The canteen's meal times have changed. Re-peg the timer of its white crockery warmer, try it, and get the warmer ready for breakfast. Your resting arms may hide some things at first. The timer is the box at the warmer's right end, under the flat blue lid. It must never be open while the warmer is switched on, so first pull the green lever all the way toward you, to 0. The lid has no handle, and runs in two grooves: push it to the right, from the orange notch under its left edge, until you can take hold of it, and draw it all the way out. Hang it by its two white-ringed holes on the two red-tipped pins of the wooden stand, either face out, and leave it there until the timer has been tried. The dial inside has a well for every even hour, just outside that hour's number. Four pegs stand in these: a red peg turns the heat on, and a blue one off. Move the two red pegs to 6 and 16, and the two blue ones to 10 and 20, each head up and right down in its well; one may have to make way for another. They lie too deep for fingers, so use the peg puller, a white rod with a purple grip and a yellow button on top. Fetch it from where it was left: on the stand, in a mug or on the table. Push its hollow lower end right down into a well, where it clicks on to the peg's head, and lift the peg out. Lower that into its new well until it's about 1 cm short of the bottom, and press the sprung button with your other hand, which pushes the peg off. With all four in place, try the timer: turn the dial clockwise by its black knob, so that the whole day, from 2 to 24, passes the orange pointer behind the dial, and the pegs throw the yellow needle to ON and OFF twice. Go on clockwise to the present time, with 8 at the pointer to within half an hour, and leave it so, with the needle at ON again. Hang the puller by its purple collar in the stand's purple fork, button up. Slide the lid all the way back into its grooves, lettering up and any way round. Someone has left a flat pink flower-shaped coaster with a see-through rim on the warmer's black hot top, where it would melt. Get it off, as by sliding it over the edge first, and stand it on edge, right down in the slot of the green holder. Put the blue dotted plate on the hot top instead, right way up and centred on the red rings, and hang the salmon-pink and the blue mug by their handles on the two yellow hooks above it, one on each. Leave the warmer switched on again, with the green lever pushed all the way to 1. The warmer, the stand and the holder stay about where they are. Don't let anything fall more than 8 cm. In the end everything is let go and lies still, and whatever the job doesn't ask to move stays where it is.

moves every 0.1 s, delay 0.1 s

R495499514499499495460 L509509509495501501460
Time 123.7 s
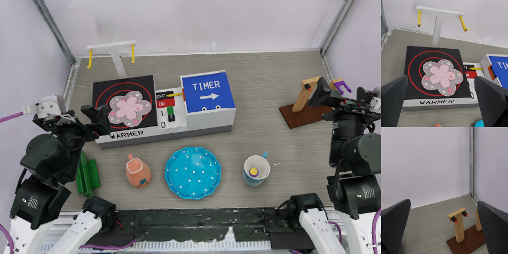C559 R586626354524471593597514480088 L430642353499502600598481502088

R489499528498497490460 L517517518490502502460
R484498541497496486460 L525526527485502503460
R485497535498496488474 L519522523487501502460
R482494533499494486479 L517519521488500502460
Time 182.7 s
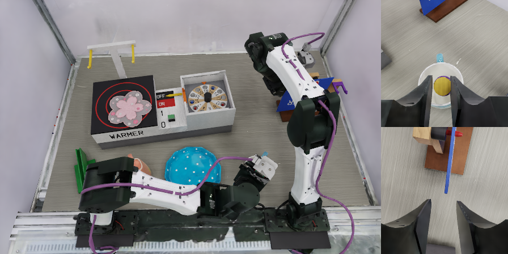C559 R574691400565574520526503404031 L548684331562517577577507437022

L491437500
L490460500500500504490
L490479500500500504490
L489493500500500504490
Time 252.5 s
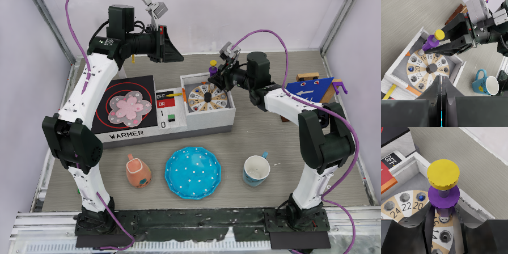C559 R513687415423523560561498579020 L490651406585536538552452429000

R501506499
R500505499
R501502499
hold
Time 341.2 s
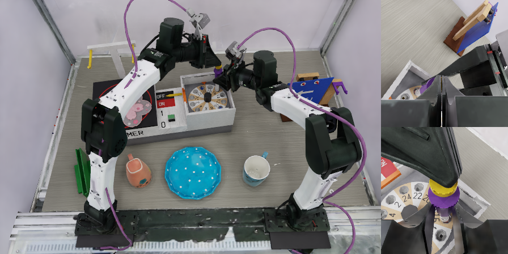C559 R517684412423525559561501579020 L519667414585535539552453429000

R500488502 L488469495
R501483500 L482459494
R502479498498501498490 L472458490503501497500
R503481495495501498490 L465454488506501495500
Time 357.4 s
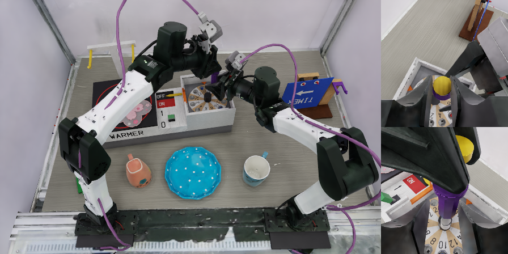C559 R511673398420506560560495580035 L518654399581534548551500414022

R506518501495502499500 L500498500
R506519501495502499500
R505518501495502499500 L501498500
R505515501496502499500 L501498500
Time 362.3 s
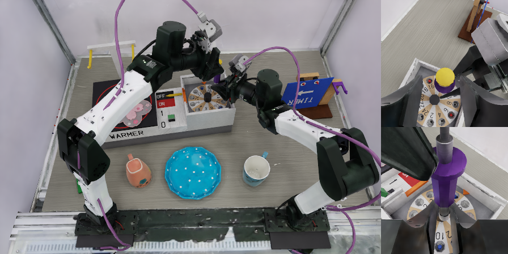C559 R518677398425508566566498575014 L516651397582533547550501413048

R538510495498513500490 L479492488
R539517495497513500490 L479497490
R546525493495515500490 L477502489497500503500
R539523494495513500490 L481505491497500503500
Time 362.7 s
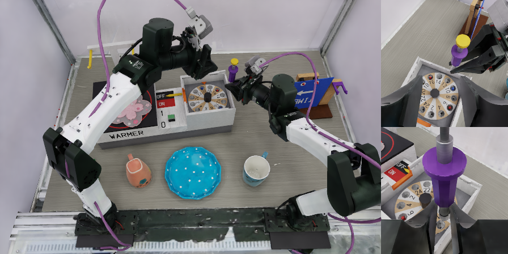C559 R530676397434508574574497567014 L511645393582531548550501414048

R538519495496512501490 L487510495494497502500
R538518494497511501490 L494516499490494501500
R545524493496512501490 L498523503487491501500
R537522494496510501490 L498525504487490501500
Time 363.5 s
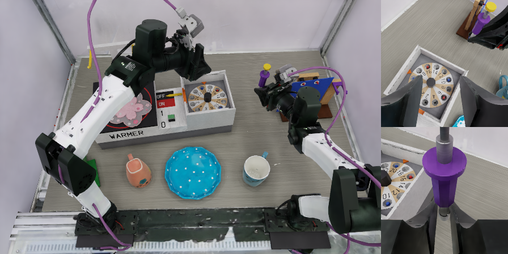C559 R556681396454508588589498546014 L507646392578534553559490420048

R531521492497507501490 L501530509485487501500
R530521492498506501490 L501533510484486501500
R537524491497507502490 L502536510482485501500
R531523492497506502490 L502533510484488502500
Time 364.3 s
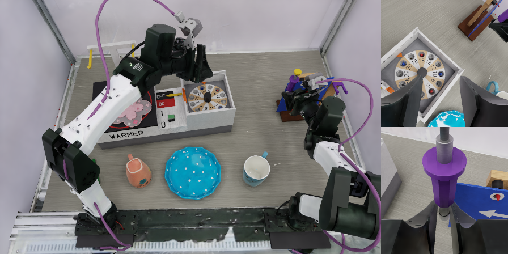C559 R580686395471507596596499529014 L507655394569544557572471436048

R527530493496504502490 L502522509487487500500
R527529493497504501490 L502522509487487500500
R534531493497505501490 L502522510486485500500
R528529493496505502490 L502521509488487500500
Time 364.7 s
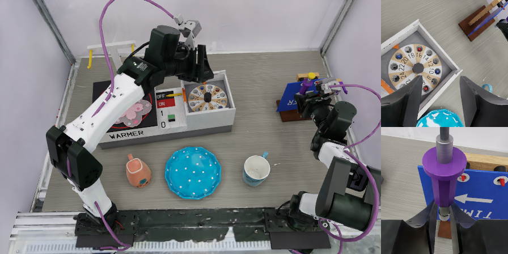C559 R592690394479507598598500521014 L508658394565549559576463446048

R526528493496504501490 L501523509487487501500
R526527493497503501490 L500523509487487500500
R533530493497505501490 L501524509486485500500
R527529493497504501490 L501523508488487501500
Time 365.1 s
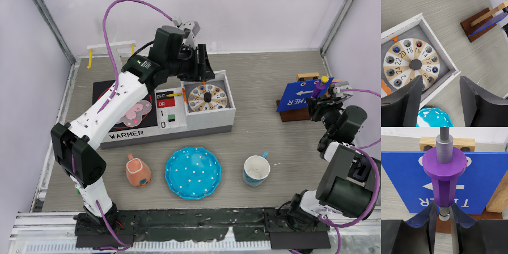C559 R603695393487509599599502513014 L508661395561553559580457457048

R526526494498504500490 L501523508487487501500
R527522495499503499490 L501523508487487501500
R534524495499504499490 L501524509486486500500
R529521496499504500490 L500523508488487501500
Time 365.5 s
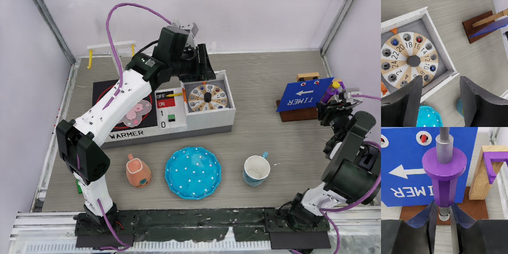C559 R613702391494511599600503506014 L509664396556558559582452469048

R529516499500503499490 L500525507487487501500
R530512501501503498490 L500525507487487501500
R538514501501504498490 L500525507486486501500
R531515500500504499490 L500523507488488502500
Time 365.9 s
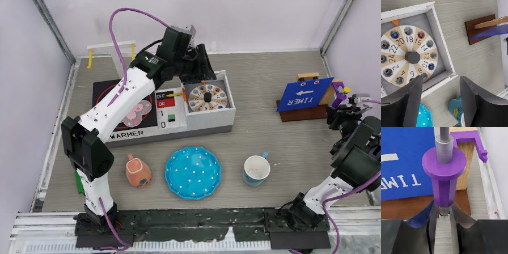C559 R625706391500511599600504500014 L509667397552563558583447482048

R515511499 L500527507485485502500
R501506500 L500530507483482501500
R496503501501497498490 L500534508480480500500
R496504501 L499538507477478500500
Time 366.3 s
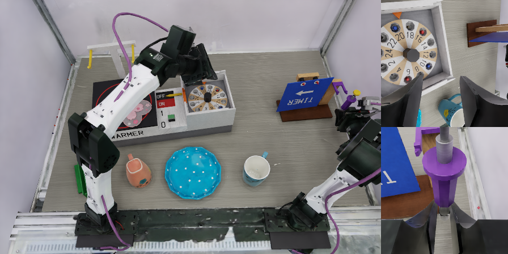C559 R630708391504511599600503496014 L510671399547568555583444499048

R496505501 L499538507476478500500
R496507500 L498538507476477500500
R496507500 L496536506477478501500
R497505500 L495535504479480502500
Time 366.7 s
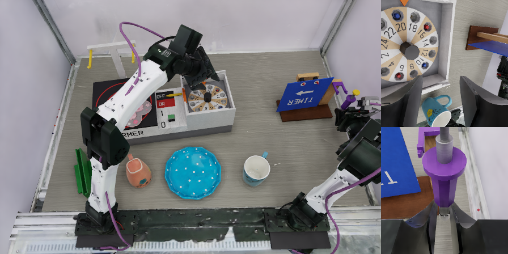C559 R629708391502510599600502498014 L513677400542577548578443524048

R498503500 L494532503481482502500
R498502500 L493527502486486503500
R498502499 L492525502487488503500
R498502499 L492524504488488503500
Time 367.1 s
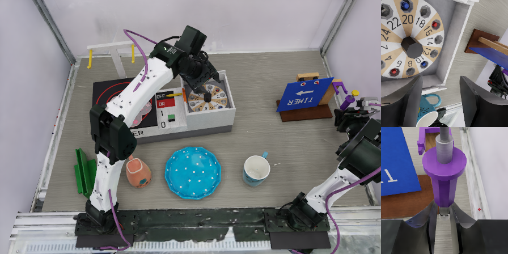C559 R629708391502510599600502498014 L513681400538582543574446540048

R499502499 L493525505487488503500
R498502499 L493527505487488503500
R499502500 L493527503488490503500
R499502499 L493524502490492504500
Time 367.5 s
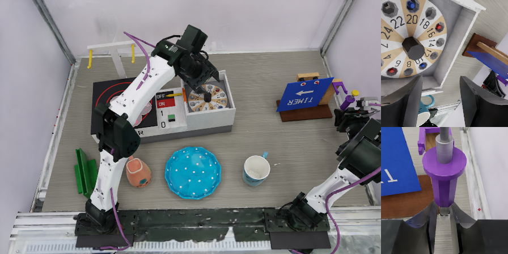C559 R629708391502510599600502498014 L513683402535585540569448550048

R499502499 L493520501492494504500
L494517501494496504500
L493518501495497504500
L493518501495497504500
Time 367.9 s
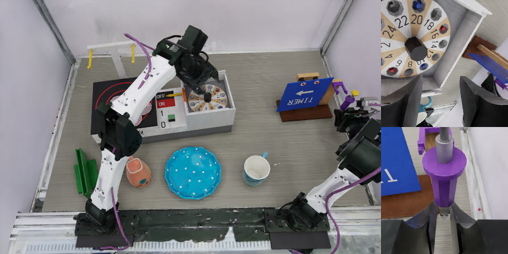C559 R629708391502510599600502498014 L513684402534586539568449553048

L494518501495497504500
L494517501495498504500
L495514501496498504500
L497507501
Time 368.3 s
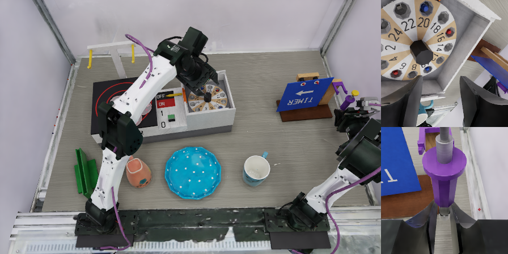C559 R629708391502510599600502498014 L512689402531588535569454556048

L499498500
L500494500
L500494501
L500494501
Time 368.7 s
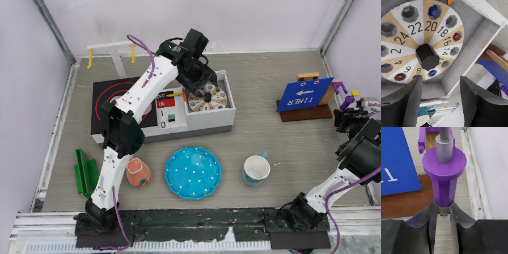C559 R629709391502510599600502498014 L511689401530589534569455557048

L500494501
L500495501
L500497500
hold
hold
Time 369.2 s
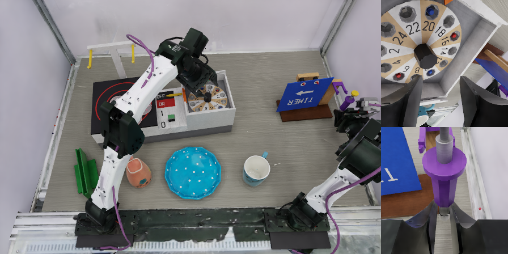C559 R629709391502510599600502498014 L511689402530589535568454557048

hold
R499500504
R498499507500499499490
R498499509
R500499511501499498490
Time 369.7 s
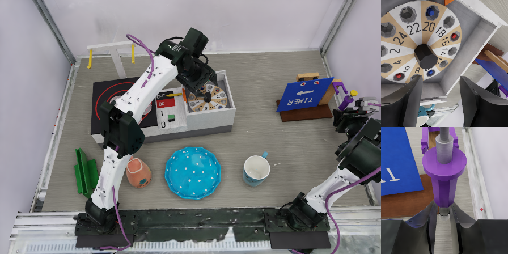C559 R627709391500511599600503500014 L511689402530589535568454557048

R503497512501500497490
R505495513502500496490
R507490513503501495490
R509488511503502495490
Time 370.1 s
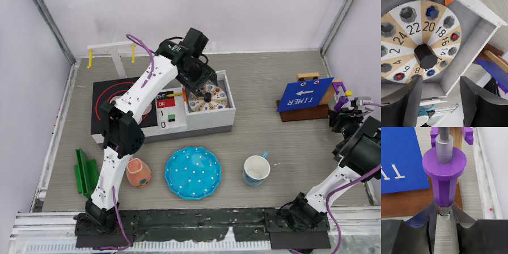C559 R625712393497513599600504502014 L511689402530589535568454557048

R511487509503502495490
R512487508503502495490
R512487508503502495490
R511487508503502495490
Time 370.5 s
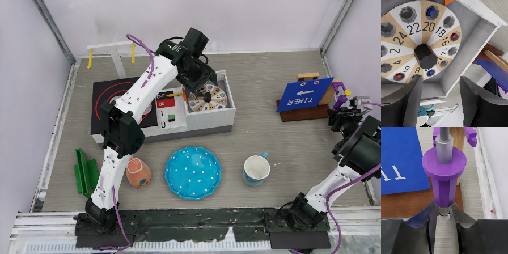C559 R625711394497512599600503502014 L511689402530589535568454557048

R509489506503502496490
R506494503502502498490
R502498501
R501498501
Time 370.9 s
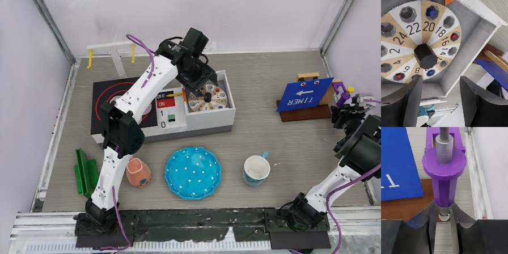C559 R628709395500510599600500501014 L511689402530589535568454557048

hold
hold
hold
hold
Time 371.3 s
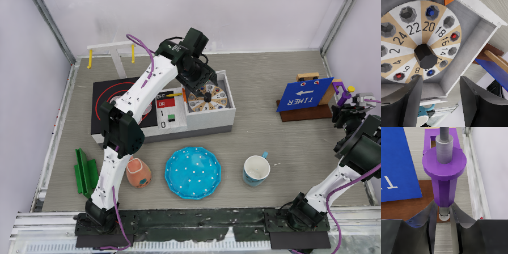C559 R628708395500509600600499500014 L511689402530589535568454557048

hold
hold
R499501504499499501490
R498500507499497500490
R498500510499497500490
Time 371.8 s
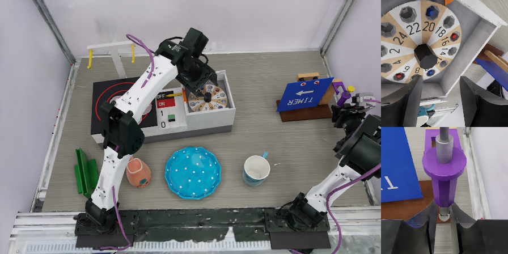C559 R628708396499509600600498501014 L511689402530589535568454557048

R498502510499497500490
R497506509498497501490
R497508509498497502490
R497506509498497501490
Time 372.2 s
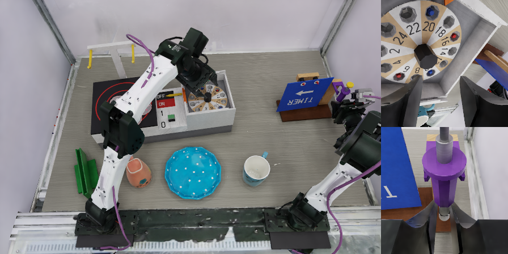C559 R628707400497508600600497503014 L511689402530589535568454557048

R497505510498497501490
R497504512499496501490
R497505513499496501490
R498506510498497501490
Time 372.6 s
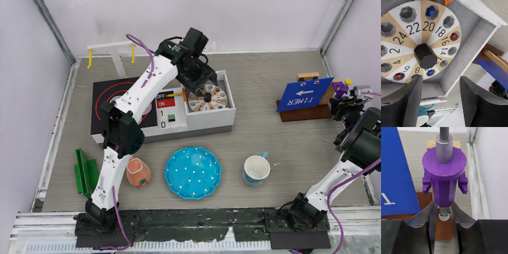C559 R628708404495507600600497505014 L511688402530589535568454557048

R496507507498497501490
R496507506498497501490
R497508506498497501490
R498511504497498502490
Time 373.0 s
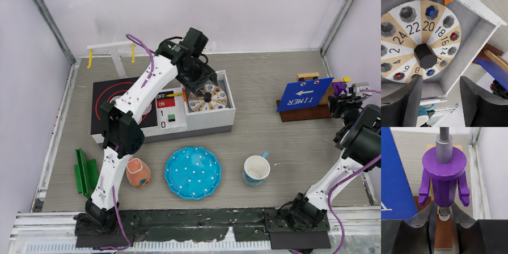C559 R628709407493507600600497507014 L511688402530589535568454557048

R498511501497498502490
R497512500497499502490
R497510499497499502490
R497508499497499502490
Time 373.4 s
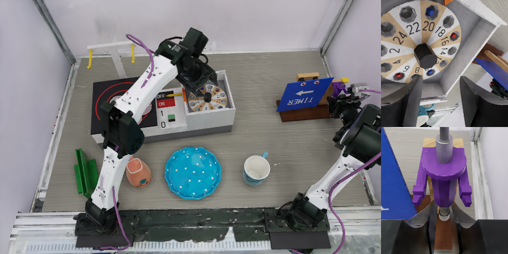C559 R627711407493509599600498508014 L511688402530589535568454557048

R498504499
R499504499
R499504499
R499504499
R499503499
R499503499
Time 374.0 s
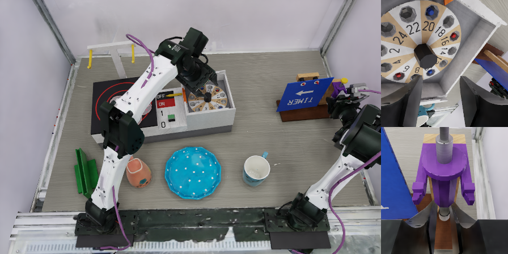C559 R627712407492509599600499508014 L511688402530589535568454557048

R499503499
R499503498
R499503498
R499503498
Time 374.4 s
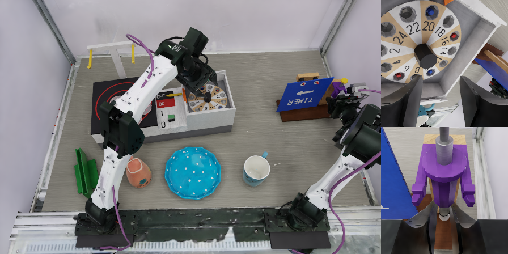C559 R627712407492509599600499508014 L511688402530589535568454557048

R499503498
R499503498
R499503498499500501519
R499503498499500501519
R499503498499500501517
R500498499
R500495500
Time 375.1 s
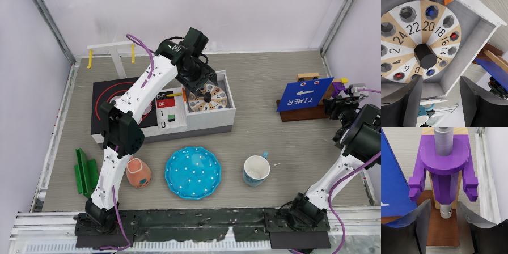C559 R627714407491512599600502508031 L511688402530589535568454557048

R500495500503500498500
R501495500503500498500
R500495500502500498500
R500496500
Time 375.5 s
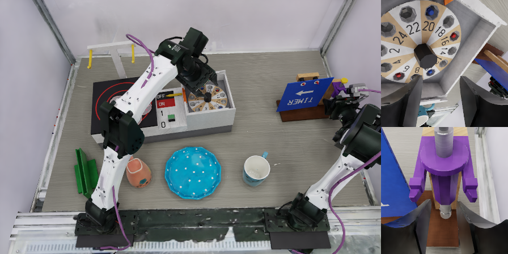C559 R627713407492511599600500508031 L511688402530589535568454557048

R501498490501502500500
R502497481500503500500
R502497475500505501500
R505491476500505500500
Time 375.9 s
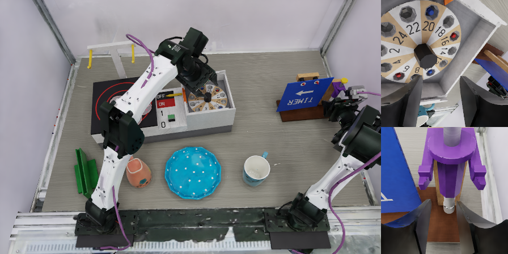C559 R626714403493513599600502507031 L511688402530589535568454557048

R506489481501505499500
R504492488501503500500
R503497489
R502499490499502501500
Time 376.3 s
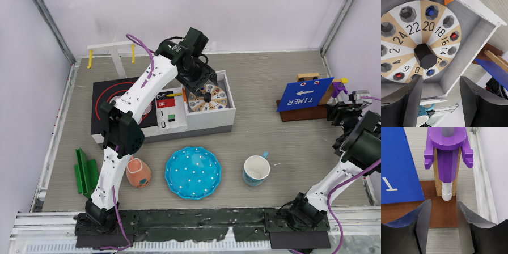C559 R627712399496511599600500504031 L511688402530589535568454557048

R502499488499503501500
R502497489
R502497489
R504499489499503501500
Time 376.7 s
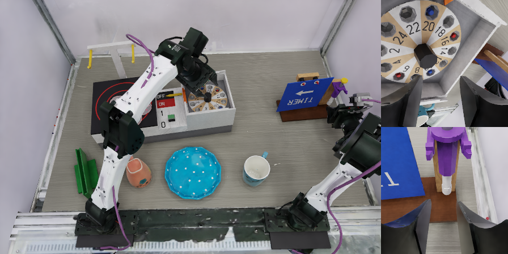C559 R627711396498511599600500502031 L511688402530589535568454557048

R502500491
R501500494
R501500497
R501501497
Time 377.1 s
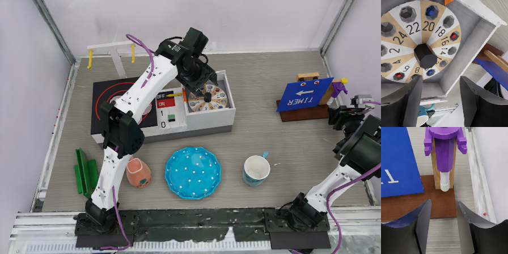C559 R627711394499511599600500501031 L511688402530589535568454557048

R501501497
R501501497
R501501498
R501502498
R500504499
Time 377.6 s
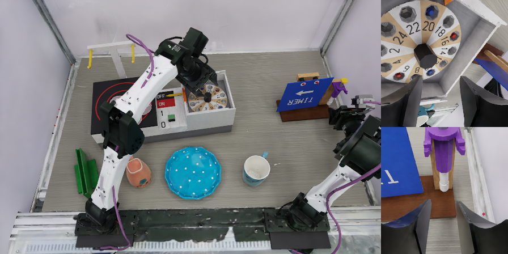C559 R628710394500511599600500500031 L511688402530589535568454557048

R500504499
R500503499
hold
hold
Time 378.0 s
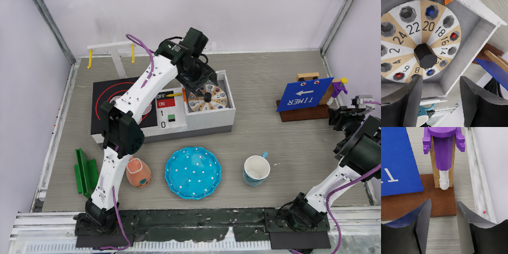C559 R628711393500512599600501500031 L511688402530589535568454557048

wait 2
L500510499498501501500
L499518499497501502500
L500519499497500502500
L500524499496500503500
L501523501496500503500
L502522502497500502500
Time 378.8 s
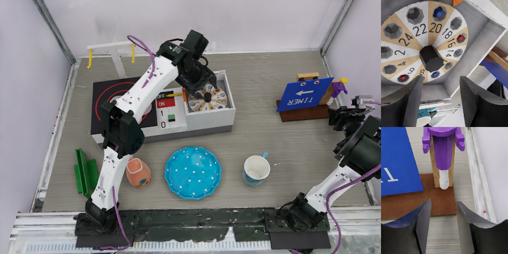C559 R628711393500512599600501500031 L511691401528590533569457558048

L502523502497500502500
L502525502496500503500
L501527503496500503500
L501529503496500504500
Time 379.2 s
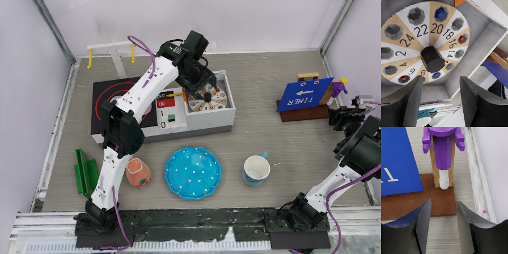C559 R628711393500512599600501500031 L511692401528590533569457558048

L501532503495500504500
L502534503494500504500
L501533503495500504500
L501530503495500504500
L502526502496500503500
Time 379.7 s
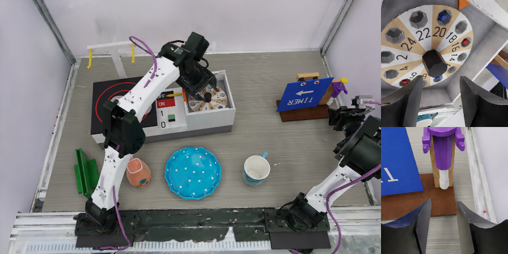C559 R628711393500512599600501500031 L511694401527591531570459559048

L501524502496500503500
L501524502496500503500
L501522502497500503500
L501515501
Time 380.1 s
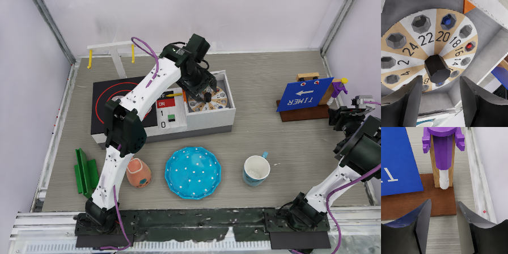C559 R628711393500512599600501500031 L511699401525592529571462560048

L501505501
hold
hold
hold
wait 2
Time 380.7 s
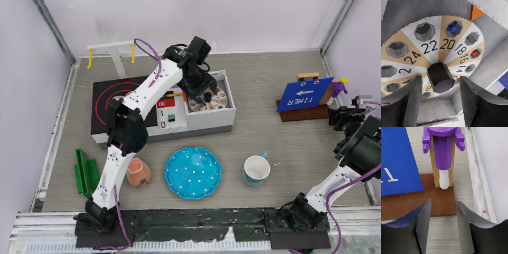C559 R628711393500512599600501500031 L511700402525592529571462560048

hold
L498501499
L498501499
L498501499499500501471
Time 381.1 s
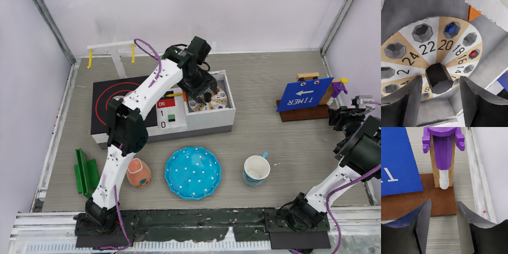C559 R628711393500512599600501500031 L511700402525592529570462560048

L498501499499500501471
L499500499499500500478
L502498501500500499486
L502498501500500499486
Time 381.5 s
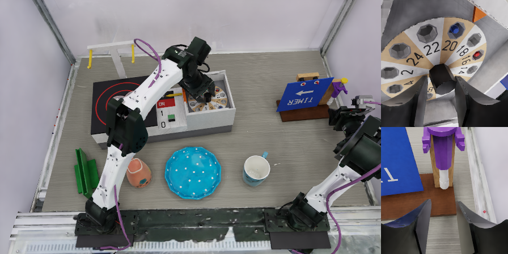C559 R628711393500512599600501500031 L510700401524593528571464560034

L502498501500500499486
L502498501
L502498501
L502498501
L502498501
L502498501505513502490
L502498501510525505490
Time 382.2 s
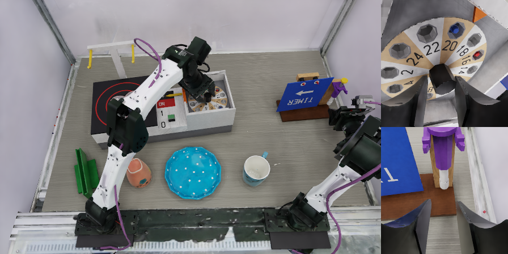C559 R628711393500512599600501500031 L510700401524593528571464560034

L503498501518543510490
L502498502524558515490
L502498503529568520490
L502498503531573523490
